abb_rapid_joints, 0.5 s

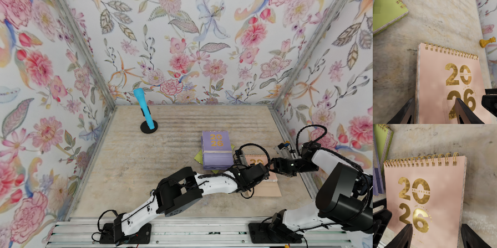R joints -32 90 51 -51 -30 -27, 256 -360 62, 26 44 -86, -3 -89 -46, 60. L joints -71 137 103 -13 -25 -71, 261 -248 55, 60 -46 -66, -4 -84 55, 49. Camera -61 60 798, 64 0 -77, 0 -100 0
T_ROB_R: MoveAbsJ [-31.7,90.1,51.1,-51.2,-30.5,-26.6], vmax, fine, tool0;
T_ROB_R: g_MoveTo 60.4;
T_ROB_L: MoveAbsJ [-71.0,136.8,103.2,-12.8,-25.0,-70.7], vmax, fine, tool0;
T_ROB_L: g_MoveTo 49.4;

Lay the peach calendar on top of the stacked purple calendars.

T_ROB_R: MoveAbsJ [-26.4,82.8,62.2,-68.1,-32.6,-18.9], vmax, fine, tool0;
T_ROB_R: g_MoveTo 59.9;
T_ROB_L: MoveAbsJ [-69.3,126.6,106.8,-18.2,-15.4,-67.0], vmax, fine, tool0;
T_ROB_L: g_MoveTo 48.8;
